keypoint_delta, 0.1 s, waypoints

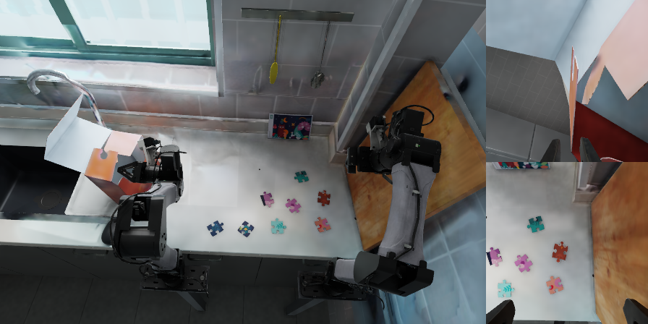R 356 663 429, 1 89 46, 100 2 -5, 92. L -372 784 474, -98 8 18, 16 87 47, 18. Camera 967, 2 84 54, 100 -2 0

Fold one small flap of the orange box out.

R500500500 L473502509504507509501498507
